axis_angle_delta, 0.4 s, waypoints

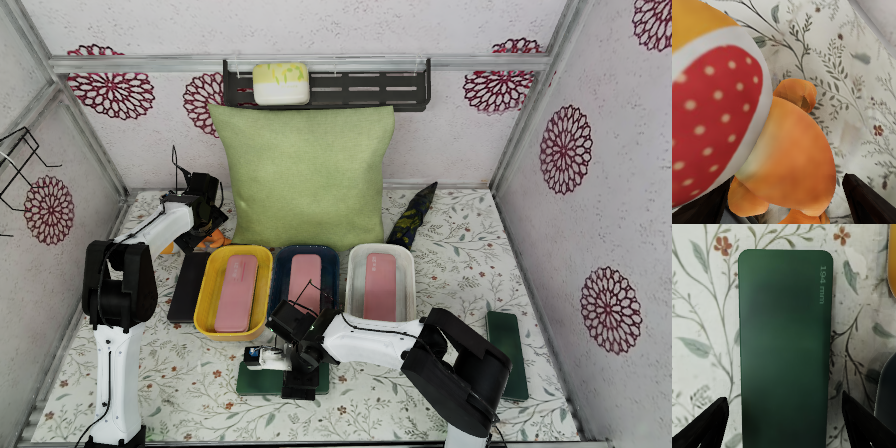R 177 21 37, 1 35 -94, 100 1 1, 86. L 559 288 49, 43 29 -86, 74 -66 15, 86. Camera -108 -69 878, 64 -1 -77, -2 -100 0

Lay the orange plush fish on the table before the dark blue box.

right position: -0.1 -0.1 -2.1; rotation: -0.62 0.68 -0.40 1.7; gripper: 8.6
left position: 0.2 -0.1 -1.6; rotation: -0.86 -0.37 -0.35 0.3; gripper: 8.6
